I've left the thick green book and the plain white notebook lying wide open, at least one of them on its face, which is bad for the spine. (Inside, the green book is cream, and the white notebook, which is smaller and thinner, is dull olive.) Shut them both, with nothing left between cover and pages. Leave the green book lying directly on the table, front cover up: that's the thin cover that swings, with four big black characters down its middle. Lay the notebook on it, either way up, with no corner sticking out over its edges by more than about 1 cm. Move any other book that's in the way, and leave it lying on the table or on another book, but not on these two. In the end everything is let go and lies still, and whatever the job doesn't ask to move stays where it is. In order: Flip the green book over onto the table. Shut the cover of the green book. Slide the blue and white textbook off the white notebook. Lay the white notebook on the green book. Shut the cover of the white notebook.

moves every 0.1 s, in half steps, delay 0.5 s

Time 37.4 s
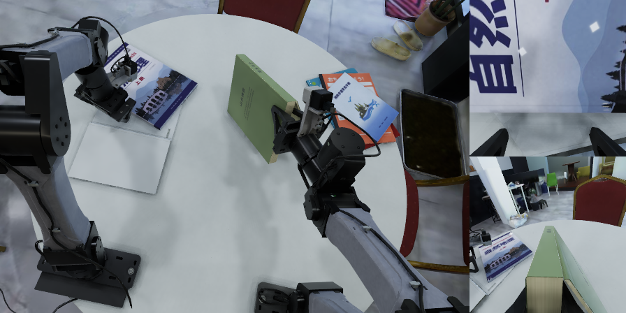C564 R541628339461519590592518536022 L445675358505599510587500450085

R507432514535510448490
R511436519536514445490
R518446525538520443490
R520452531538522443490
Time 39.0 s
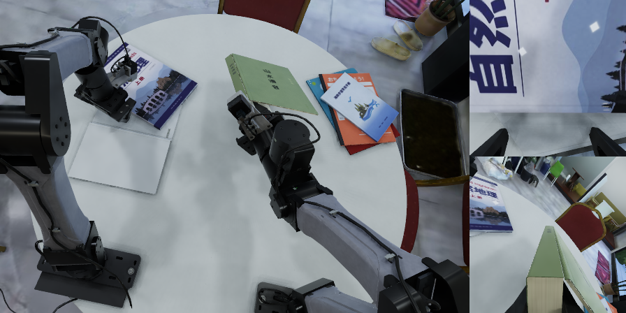C564 R527634344475526593568436536022 L445675358505599510587500450085

R537544516516516439490
R537542510514514443490
R537532508513514451490
R536528504509514455490
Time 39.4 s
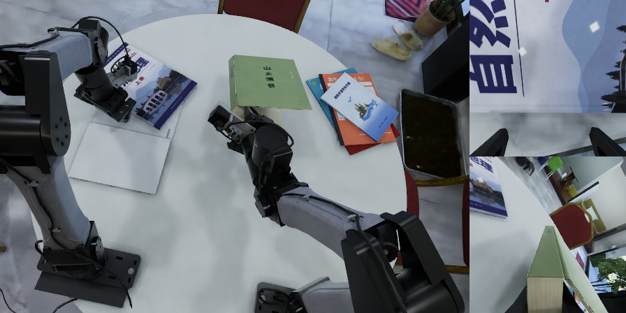C564 R525643347483525595550419530022 L445675358505599510587500450085

R536522504507514461490
R538518503508514465490
R538514503506514470490
R536512504506514472490
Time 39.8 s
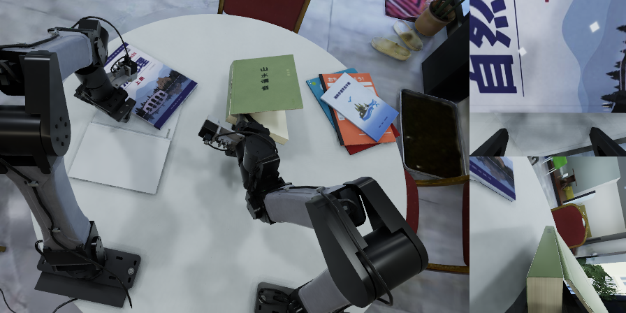C564 R525652348485524596530409527022 L445675358505599510587500450085

R536508504506516476490
R536510504506516476490
R536510504504516476490
R536510504504516476490
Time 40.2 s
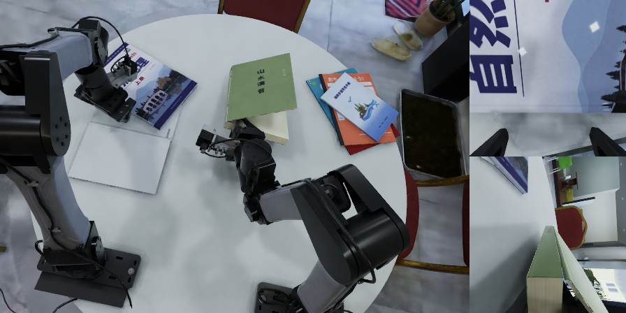C564 R524657348486525596518406527022 L445675358505599510587500450085

R536506502505516478490
R536502502505516482490
R536498502505516484490
R536498504505516486490
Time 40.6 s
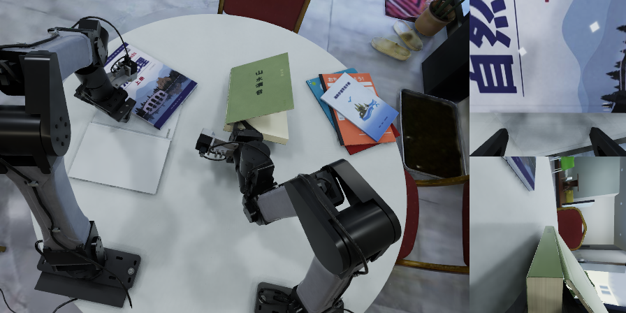C564 R524659348486525596513405527022 L445675358505599510587500450085

R536498504505518486490
R536496504505518486490
R534494504505516488490
R530492504505514490490
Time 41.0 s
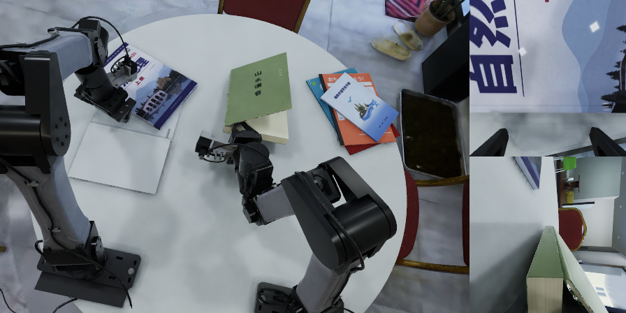C564 R524660348486526596509404527022 L445675358505599510587500450085

R520488505506510494490
R512486505506508498490
R506486506506504500490
R502488504
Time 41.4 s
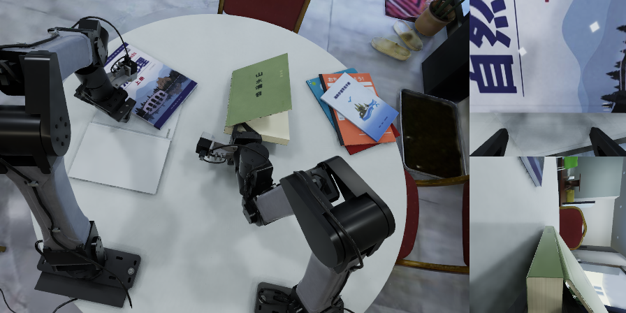C564 R526662348489526596506404527022 L445675358505599510587500450085

R498490504
R498492504
R498494502
R498494502
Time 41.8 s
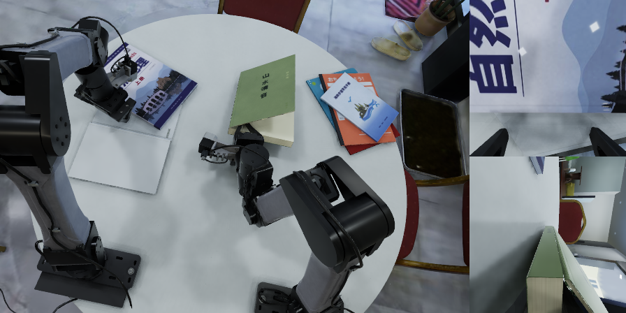C564 R528661348494526596504404526022 L445675358505599510587500450085

R498496502 L502500502
R496500502 L502500506
R496506502 L509500513502500500500
R496512502 L513500521
R496516502496498500508 L518500533504500498500
R496516500494498498500 L525496542508498497500
R494512498492498497514 L534492554510498495500
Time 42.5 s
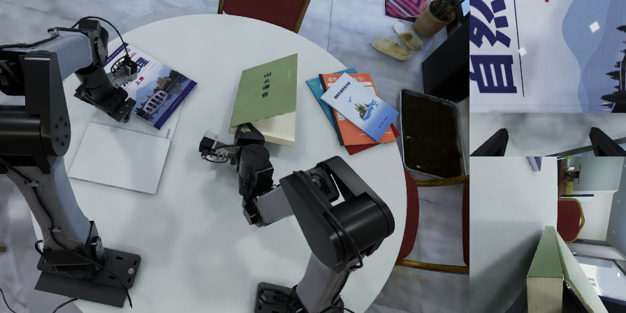C564 R529661348495525597504403525022 L445675358505599510587500450085

R494520496485498493505 L540492557510498495500
R491530493478498493506 L544492565512498495500
R493538488470498494500 L547494569514498493500
R493546484462498495506 L553492575515500491500
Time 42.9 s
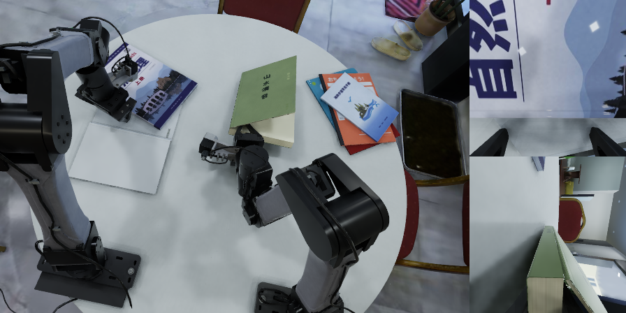C564 R529662348495525597504403525022 L445676359505599510587500450085

R495556478456498495500 L555490578515500491500
R494568472452498495505 L559490580517500489500
R494578464448498497500 L561490578517500489500
R495580458448498497500 L561490576517500487500
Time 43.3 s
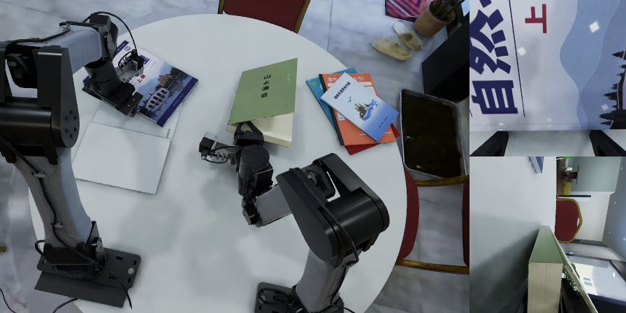C564 R529661349495523597501403524032 L449676364505599511587501451085

R497580452450498499500 L563490578517500487500
R498578444454498499500 L563492578517500487500
R496576436456498499500 L565492578517500485500
R497572424460498499500 L565494574517500485500
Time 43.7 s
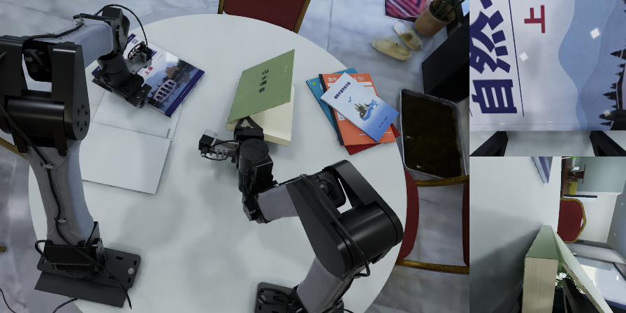C564 R529660349496529596499404529038 L453676372505599514587502451085

R500572412462498499500 L563494572517500485500
R508570403462498497500 L563494568515502487500
R514564403464500496500 L563496566515502487500
R516542409466502498500 L556492556513502487500
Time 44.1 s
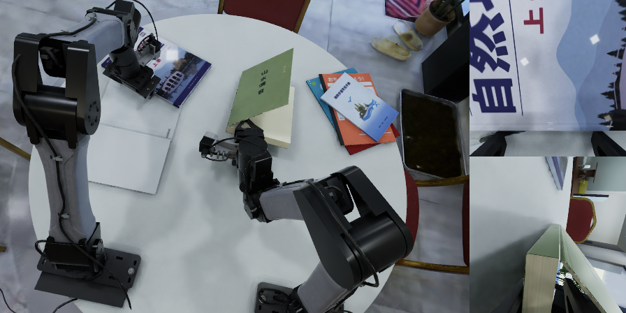C564 R529662347497537593499407536039 L459676380507598517587503451086

R516526415466502498500 L551486547513502487500
R517516423462502495500 L538476528511502487500
R521536420449502489500 L529464514511502489500
R519572423441500484500 L520444501509502489494
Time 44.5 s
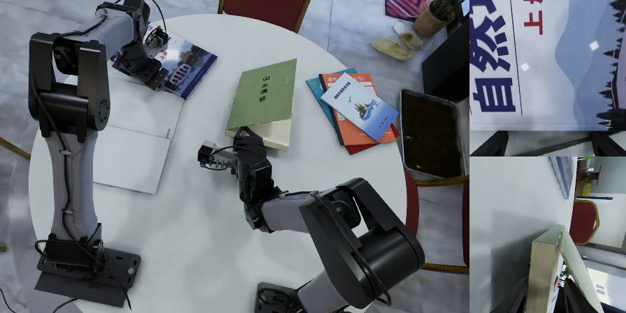C564 R528662339495540592499408540039 L464677388509597522587503452086

R516594433439500482500 L515428489509502489494
R512606441441500482500 L513422487509502489500
R510608445445500484500 L509412487511502489492
R511602449451500487500 L507416489511502491492
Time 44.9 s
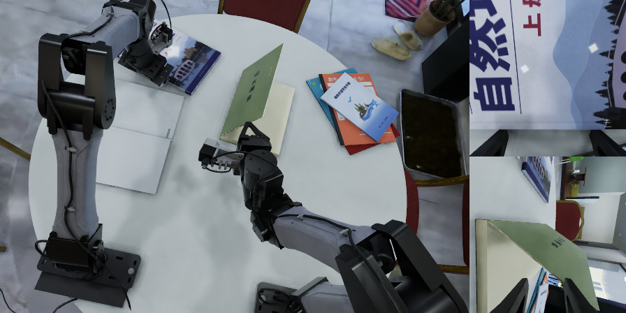C564 R529645335492530595505405530039 L466676390509597523588503452086

R509594451455500489500 L505430484507502491500
R509588453457500489500 L503440484506502494500
R509588453457500489500 L501446486504502494500
R511586455459502489500 L501450488504502494500
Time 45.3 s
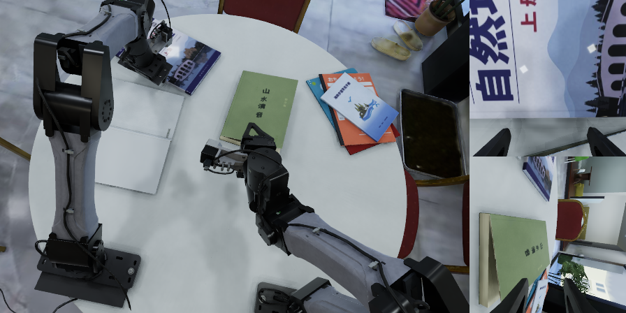C564 R529645332493537593502407537039 L466671389511596525588502452077

R513580461461502489500 L503448488506502494500
R516572465465500486500 L503444490508502493500
R516564469469500484500 L503442490508504493500
R514556473473498484500 L503444492508504493500
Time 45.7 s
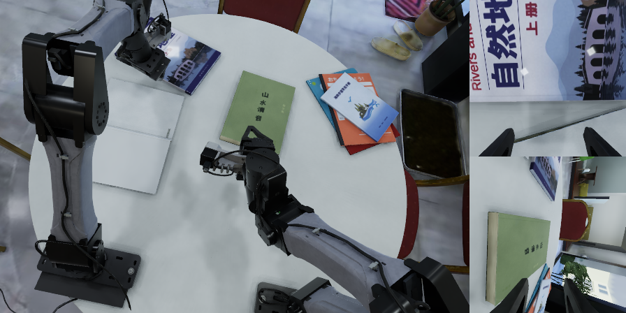C564 R529647331493539592503408540039 L466667387511596526588502452073

R512548475477498486500 L504452496508504493500
R511540479481498487500 L506458498508504493500
R509532483483498491500 L506462498506504494500
R505524488487498493500 L506462498506504494500
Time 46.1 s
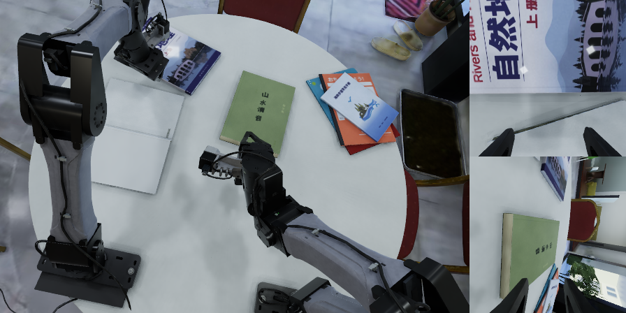C564 R529651329494545589504411546039 L465664385511596525588502452073

R503516492492498495500 L508462497508504493500
R502508496 L508460501508504493500
R502504498 L506464502508504493500
L504474502506504496500
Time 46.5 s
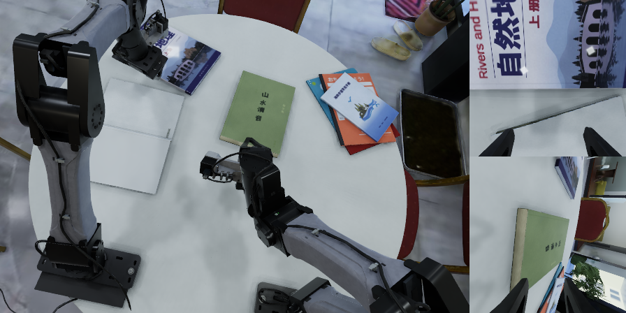C564 R530655327496551586500414551039 L465663385511596525588502453073

L502488502
hold
hold
hold
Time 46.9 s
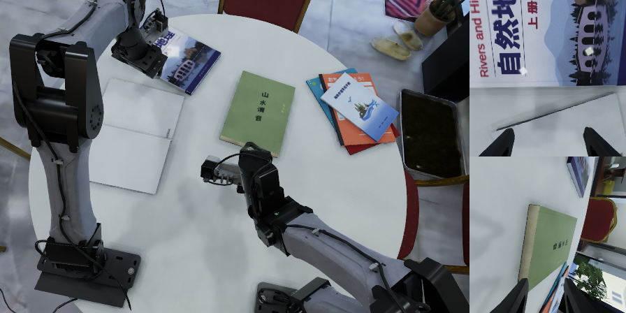C564 R531657326497555584498416555039 L466660384513595527588501452073

hold
hold
hold
hold
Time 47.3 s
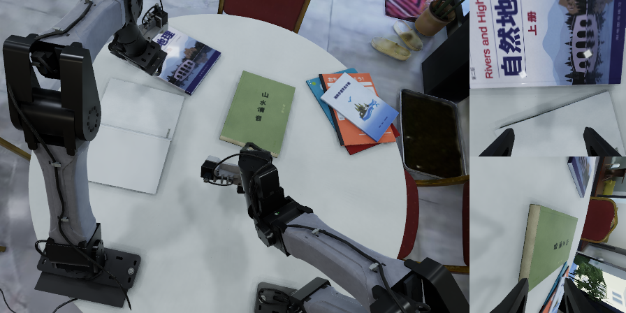C564 R531657326497555584498416555039 L466658384515595528587501451073

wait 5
R496494500498502504500 L495502492498498500494
R494490500495504508500 L489504485498498500494
R486482501485510519500 L475508460494498498490
R478480499476516528500 L460510435490498497492
R470486494466520534500 L451504421490498497487
R465500484460520537500 L451498423492500495491
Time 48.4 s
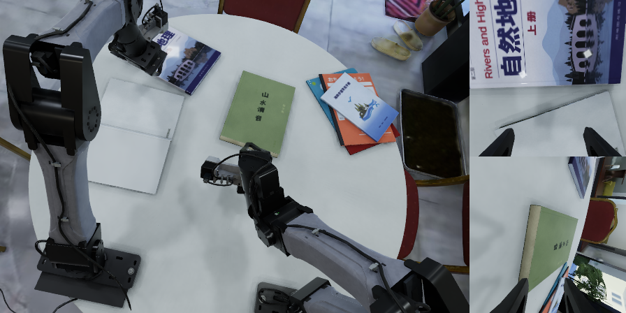C564 R531657326496555584498416555039 L466658384515595528587501451070

R476518476464516526500 L470496444496502496495
R476532472460516527500 L472502442494504494491
R474538472456518527500 L472506434492504495491
R475534480461516523500 L476510441492502495500
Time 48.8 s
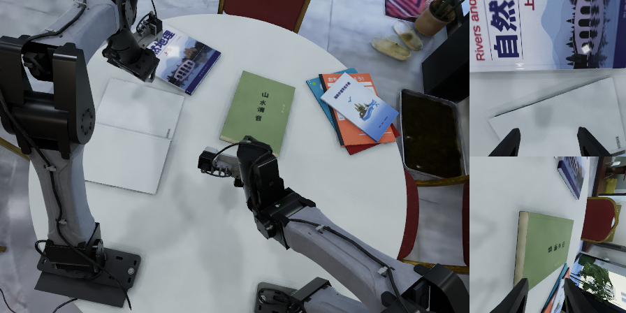C564 R527650329494557582510419557039 L460660376515597522588497453056

R469530480462516525500 L468506438492502495492
R466534478458518527500 L467506432490502495492
R472534478463514522500 L476508435490502495495
R468534478462516525500 L471510430488502495491
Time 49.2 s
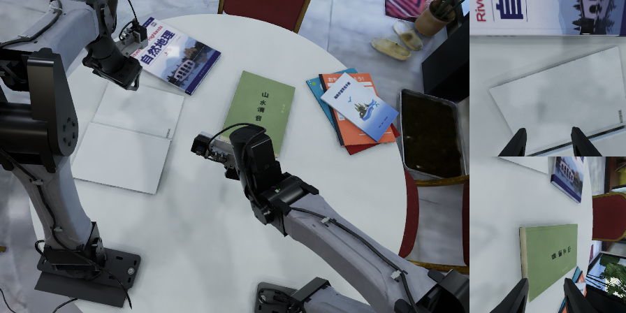C564 R523648328489565575526429565039 L454659367516597519588494453044

R466536476458518527500 L471512422487502493491
R471534480463516522500 L477514429488504495495
R467532480462516525500 L475518424485502493491
R464534476458516527500 L475520422485504493491
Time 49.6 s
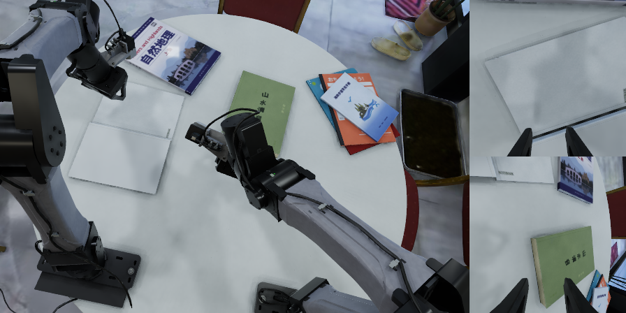C564 R517647328484572568539442571039 L448660359517597516589491455036

R469534480463514522500 L481520429485504493495
R466534478462516525505 L477528425485502493492
R464538476458518527505 L477536425485504493492
R471534482463516520500 L486532435487504493495
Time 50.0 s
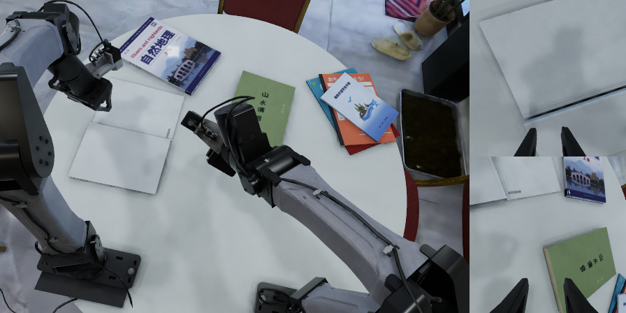C564 R513648328478577560551456574039 L442661351519597513589489455023

R467536482462516525500 L486540445488502495495
R463538480458518529500 L489548453490504495495
R457540481452520533500 L493554458490504495492
R453542481450522535500 L492556466490502495500
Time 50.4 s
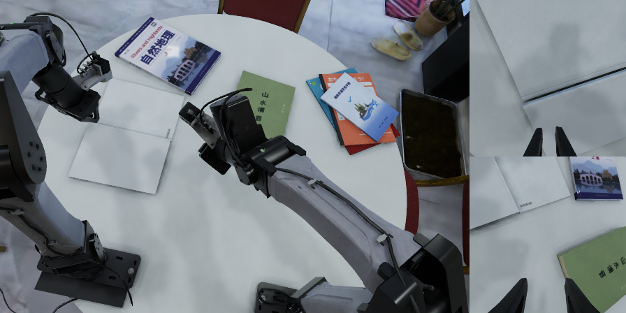C564 R507649327470580552560473575043 L437664342521598507589484456012

R455544481448522538500 L499546480494502496500
R455546483449522540500 L503542484492502497500
R457546487451524539500 L507536482492502495500
R456544495453524541500 L507532482492502495500
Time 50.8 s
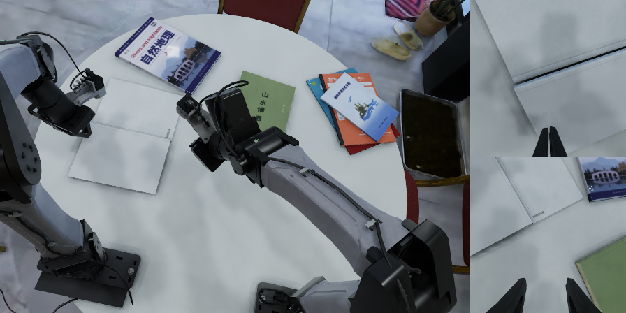C564 R502650327463581545566489574043 L434669335522597503588481457002

R458542499455524543500 L507530480492500495500
R460544499455524545500 L507528480490500495500
R466548496455524543500 L509528477490500495500
R471556490453522543500 L509522481492500495500
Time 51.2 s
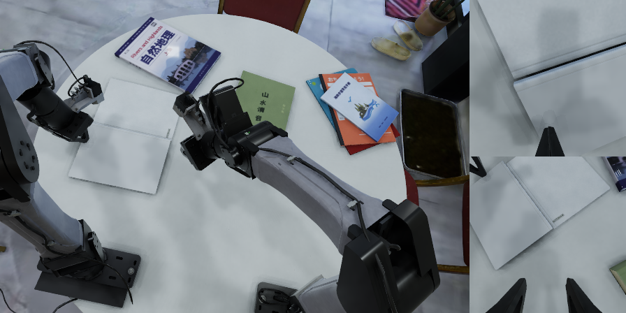C564 R494656324451581531572519566043 L433672335522597503588481457000

R477562488453522541505 L505514488494500496500
R479562487451522541505 L505508492
R483556489453522543500 L505508492
R483550491453520543500 L505508492
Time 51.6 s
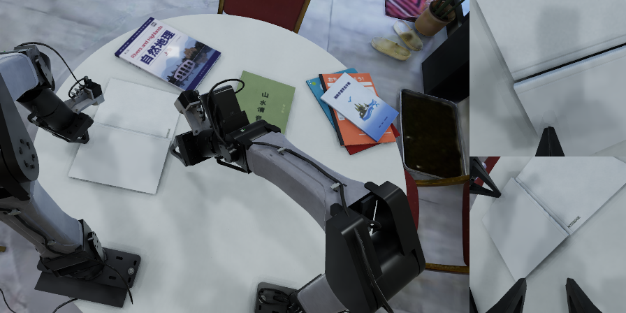C564 R488658325437574524572544553043 L433674334523597501588480457000

R487546493455520543500 L503508492
R489544493455520543500 L503508492
R491540491457518541500 L505508492
R495538490459516539500 L503508492
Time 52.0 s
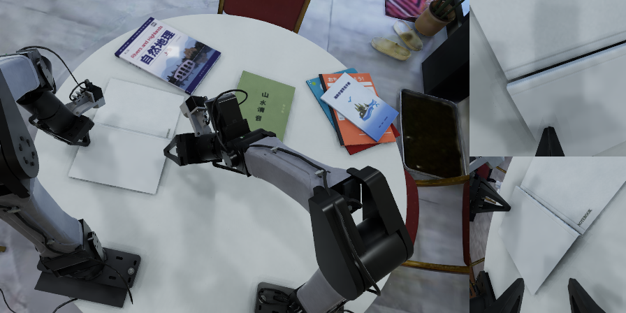C564 R484664324426564519566566535048 L433674333524597501588479457000

R495528492470512528500 L503508492
R499526492474510524500 L503508492
R499528490475508522500 L503508492
R503536488475508520500 L503508492
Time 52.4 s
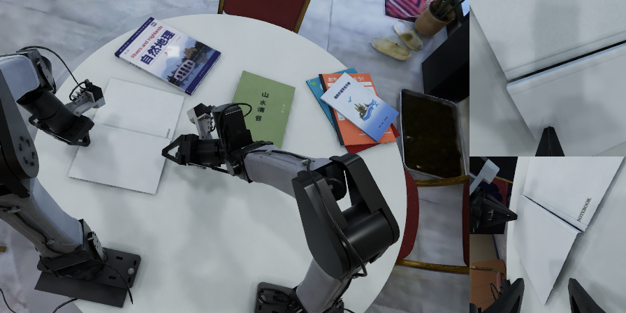C564 R483669324416552517554583516048 L433674333524597501588479457000

R507544485475506516500 L503508492
R507538485477506512500 L503508492
R507532489481504509500 L505508492
R507530487484502507500 L505508492
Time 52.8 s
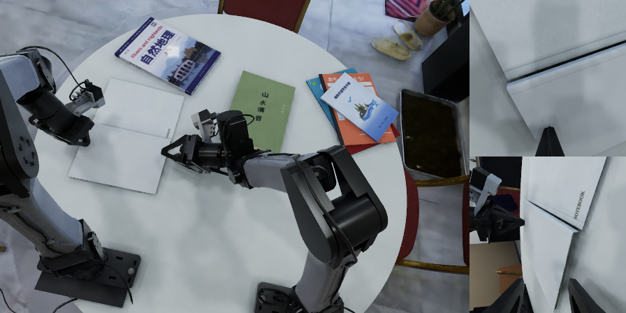C564 R481669324411541517543590505048 L433674333524597501588479457000

R509534485486500503500 L503508492
R511538483486500501500 L503508492
R511538483486500499500 L503508492
R513540483486500499500 L503508492
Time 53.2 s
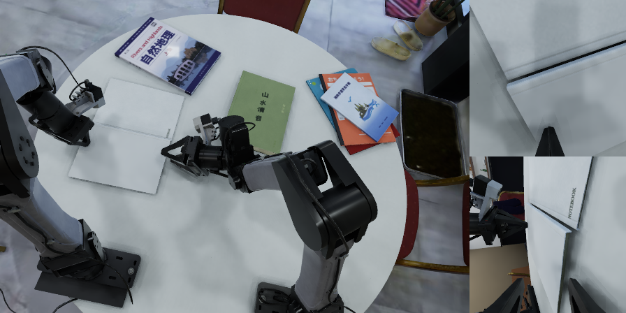C564 R480671324409537518537593499048 L433674333524597501588479457000

R511534483486500497500 L503508492
R507520489492500499500 L503508492
R503516492494500498500 L503508492
R503516492494500496500 L503508492
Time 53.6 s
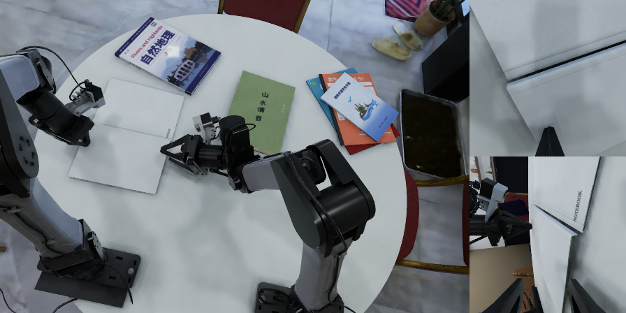C564 R480670325408534518534594498048 L433674333524597501588479457000

R504514494494500496500 L503508492
R504514494494502496500 L503508492
R504514494494502496500 L503508492
R504514494494502496500 L503508492
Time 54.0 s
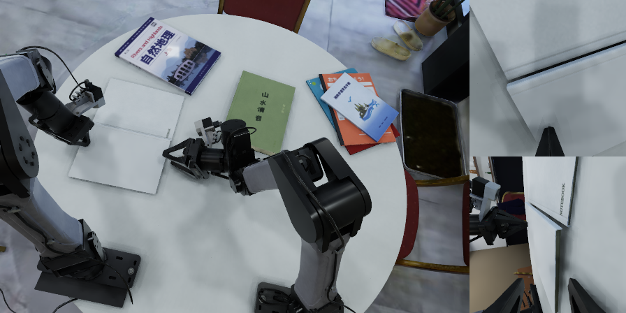C564 R481673324408534517534594495048 L433674333524597501588479457000

R504514494494502496500 L505508492
R502514494494500496500 L503508492
R502514494494500496500 L503508492
R502514494494500496500 L503508492
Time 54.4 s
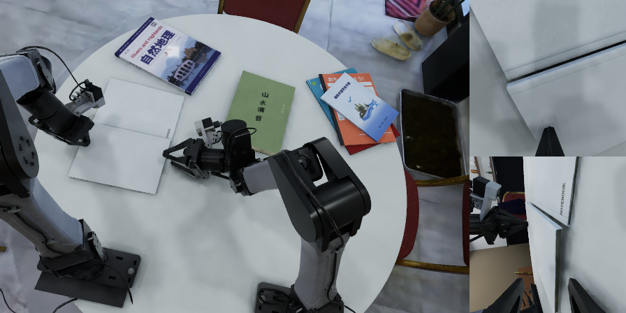C564 R481673323407534517533594495048 L433674333524597501588479457000

R502512496494500496500 L505508492
R502512496496500496500 L503508492
R500510496496500496500 L503508492
R496510496496502496500 L503508492
R488508499496502496500 L505508492
R480508501496502496500 L503508492
R472506504 L503508492
R462504505 L503508492
R454500503 L503508492
R452496505 L503508492
R454486507 L505508492
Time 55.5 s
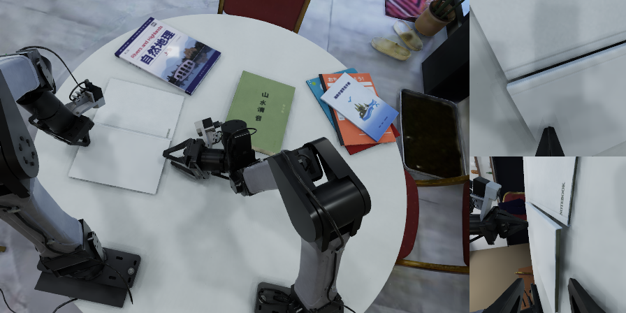C564 R481673323407534517533594494048 L433674333524597501588479457000

R455474509500504500500 L503508492
R455460509502504502490 L503508492
R450444507504502506490 L505508492
R450438507509500509482 L505508492
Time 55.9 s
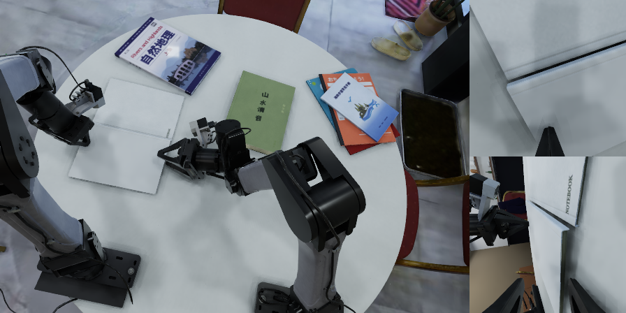C564 R477673323407534515533594493048 L433674333524597501588479457000

R450426507515496513487 L503510492
R450422507521494515482 L503510492
R451418509527490518488 L503510492
R453416511531488520487 L503502492
